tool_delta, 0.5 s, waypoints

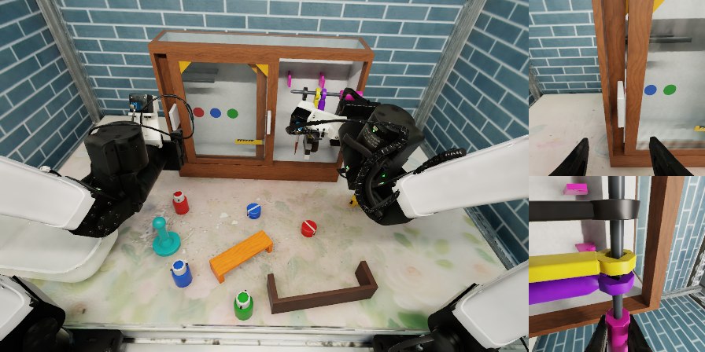R 172 243 501, 3 -20 98, 3 -98 -20, 18. L -200 329 484, 2 9 100, 100 0 -2, 58. Camera 522, 2 68 74, 100 -3 0

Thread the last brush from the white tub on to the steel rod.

R508485552500503501486 L500501499500501500500
